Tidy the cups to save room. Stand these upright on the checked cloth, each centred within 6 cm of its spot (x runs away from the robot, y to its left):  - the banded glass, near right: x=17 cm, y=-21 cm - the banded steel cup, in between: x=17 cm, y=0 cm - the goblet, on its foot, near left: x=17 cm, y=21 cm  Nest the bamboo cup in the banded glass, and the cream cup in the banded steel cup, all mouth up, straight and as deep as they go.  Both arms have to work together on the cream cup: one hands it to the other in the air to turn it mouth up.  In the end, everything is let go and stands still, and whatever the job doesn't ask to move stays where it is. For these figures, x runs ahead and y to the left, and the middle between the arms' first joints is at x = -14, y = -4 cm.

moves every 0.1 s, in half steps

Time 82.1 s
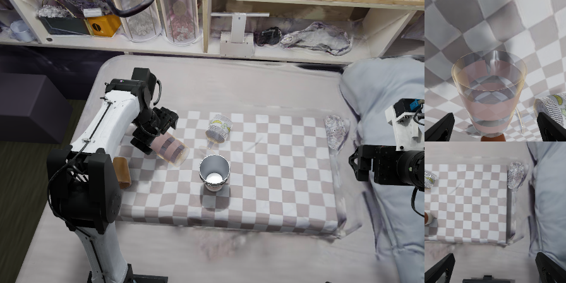C564 R584633302498588548600504498094 L463691341524597503556483581094

L506566501498500500500
L508558501
L510550498498500500500
L508538497
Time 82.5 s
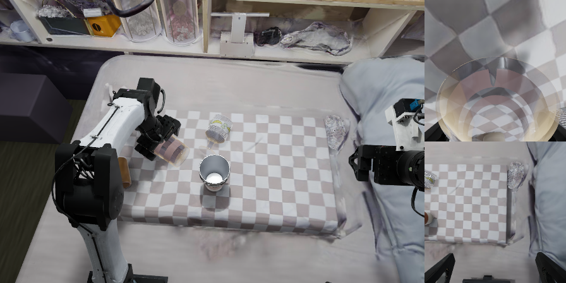C564 R584633302498588548600504498094 L464699340524597501556485582094

L505528495498500500500
L503520495498500500462
L502512500498500500462
L502510498498500500479
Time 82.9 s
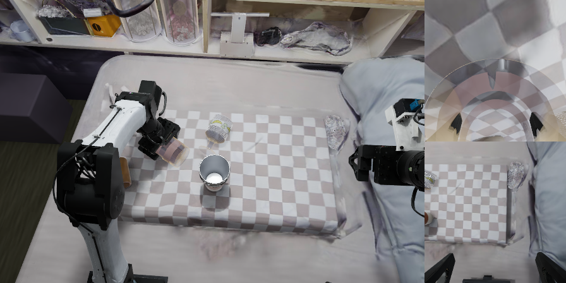C564 R584633302498588548600504498094 L464701340524597501556485582077

L502510498498500500479
L502510498498500500479
L503474491496500501490
L503438485494500499490
L514402520516506501490
L528374562541512503490
L552356586566522504490
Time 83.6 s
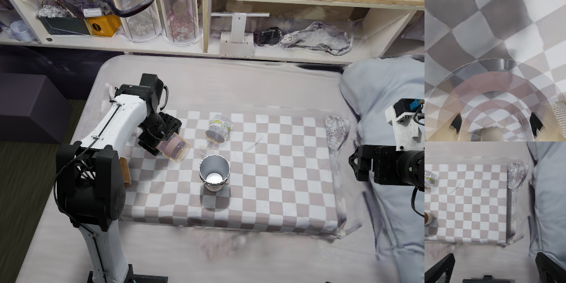C564 R584633302498588548600504498094 L466694342523597504558483579078

L572338595580530506490
L588332592589534506490
L598332590595536507490
L604334583597534507490
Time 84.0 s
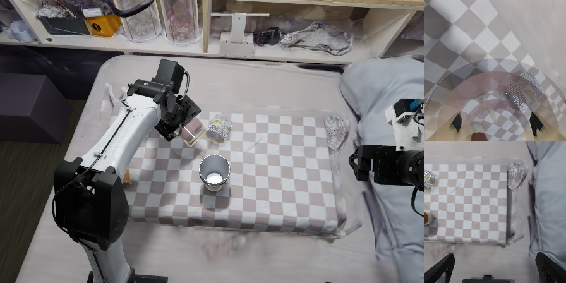C564 R584633302498588548600504498094 L482677351524592531572461558078

L607336574599532506490
L614342559599530506490
L619340550600528504490
L626340536602528502490
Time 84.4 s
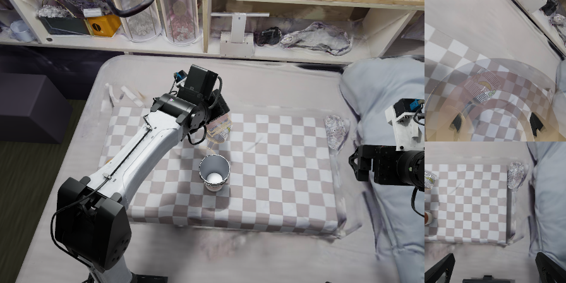C564 R584633302498588548600504498094 L501666353529578555583451527078

L633336525606526499490
L635344504605524497490
L634350488603520496490
L627366471599518494490
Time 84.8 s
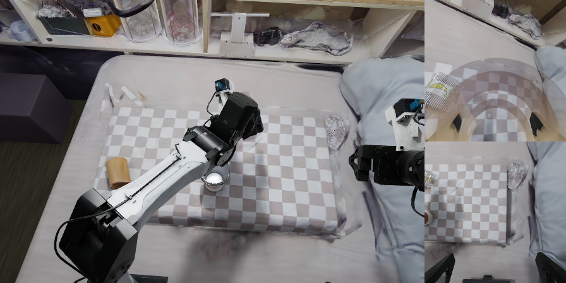C564 R584633302498588548600504498094 L524663346537560571588454493078

L617376462596514493490
L599392454592510491490
L590404449588506490490
L578422447582502491490
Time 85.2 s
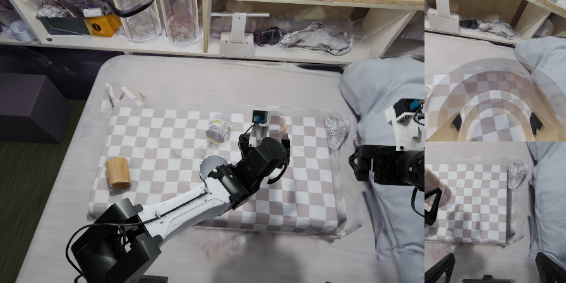C564 R584633302498588548600504498094 L542665332545541579588467467078

L569444445576500492490
L556470441568498496490
L546484439562496497490
L537484448553496492490
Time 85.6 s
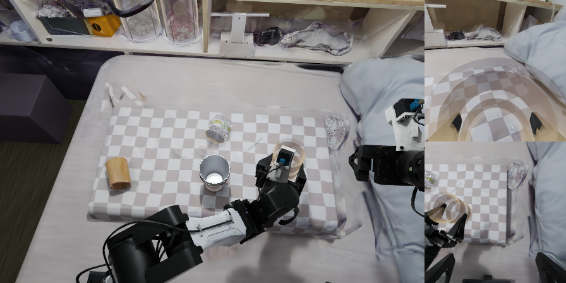C564 R584633302498588548600504498094 L552677318549529582587487453078

L531482458545496488490
L519474480535494481490
L509474496526492477490
L502468510520490474490
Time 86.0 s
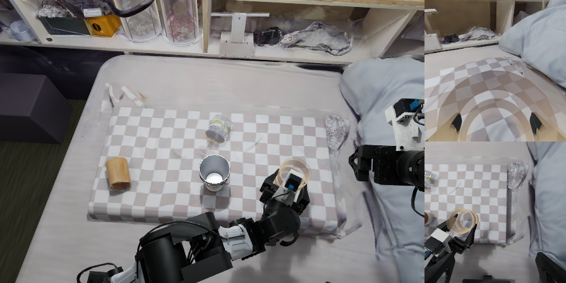C564 R584633302498588548600504498094 L556687311550524583586497449078

L501468514518490474490
L496482511513492483490
L494500509508494490490
L491506506506494497490
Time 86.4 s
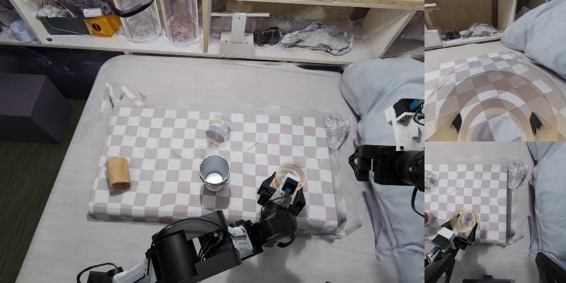C564 R584633302498588548600504498094 L555693311549525584587499450078

L491506506504496499490
L492506503
L491506506
L492506503
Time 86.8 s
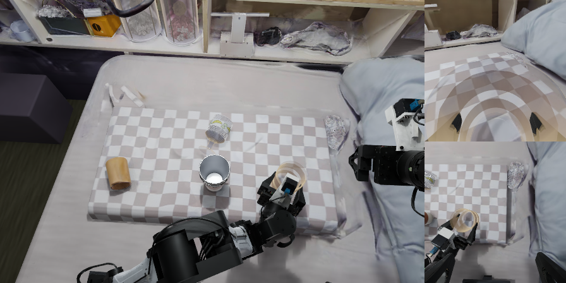C564 R584633302498588548600504498094 L555693311549524584587498450078

L491504506
L492504503
L492504503
L492504503
L492506503
L492506503
L492504503
L491504506
L491504506
L492504503
L492502503504496501518
L492498501504496501518
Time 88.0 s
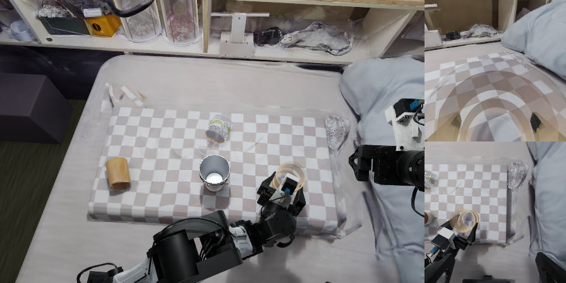C564 R584633302498588548600504498094 L555693311549524584587498450086

L491498504504496501515
L491496504
L484488499503494504500
L476480490501494506500
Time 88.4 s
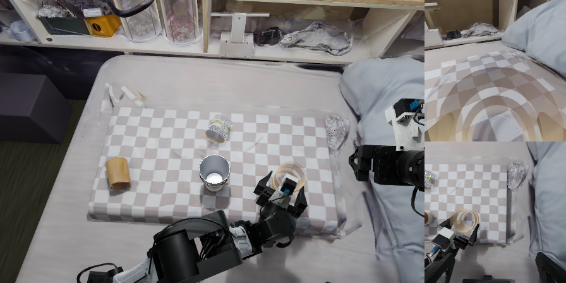C564 R584633302498588548600504498094 L554695311548526584587500451094

L465462478501492508500
L463432466501492506500
L463394452504494501500
L459376440504494499500
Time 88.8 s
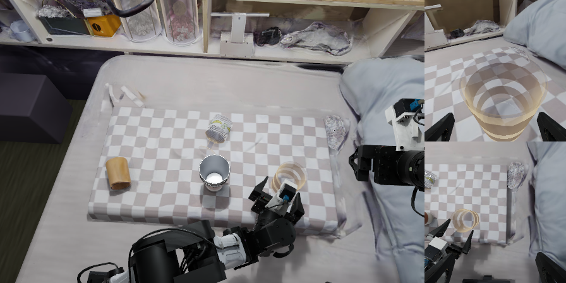C564 R584633302498588548600504498094 L549687304546529584587505451094

L448382448499498504500
L438398462492502512500
L416418495487502519500
L400434518482502522500
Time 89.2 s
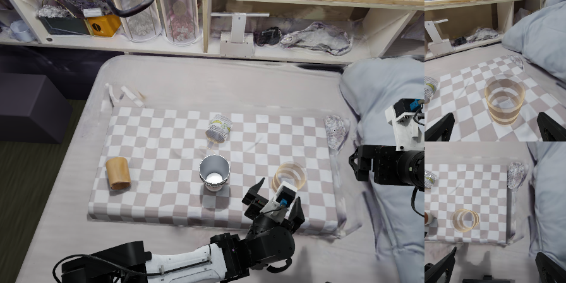C564 R584633302498588548600504498094 L541668298548532582585505448094

L384450533476502525500
L378462534472504525500
R490502522500504500492 L376468522468508524500
R479506542500506500492 L377468514465510523500
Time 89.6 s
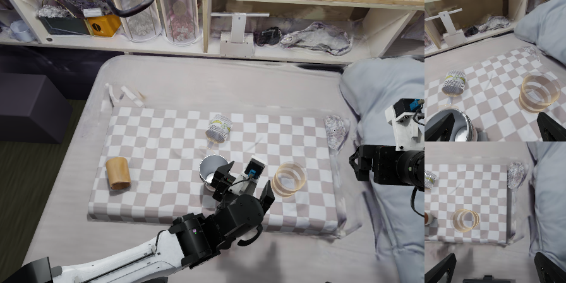C564 R583633303497588548600504498089 L521660305542547578586506450094

R444518563496500501495 L377460506465510521500
R418524576494496499500 L376450500466510516500
R392528568492492499500 L373444495468506512500
R380528554494490499500 L370444489469504510500
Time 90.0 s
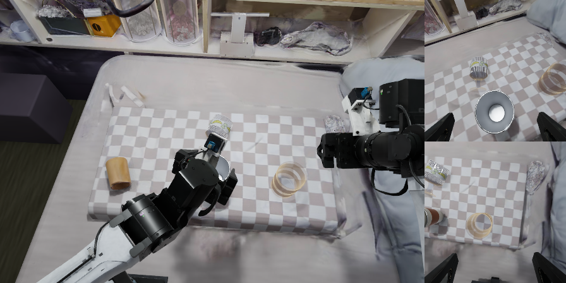C564 R567639311492591541600505507087 L499651309537561570587503452094

R377530537493492497500 L371442483470498505500
R372530525493494495500 L372440478472496503500
R371534517495498493500 L376436476474490501500
R370536513497500492500 L377434473477486498500
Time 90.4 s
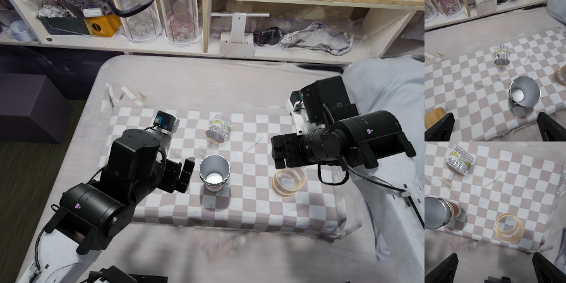C564 R546645313489593534598505517087 L478643310529570565592498460094

R370536511501502492500 L379434471479482496500
R370536513504504491500 L379436469481478493500
R367536516511506492500 L381440469484474493500
R363538519515506493500 L384444468486472492500
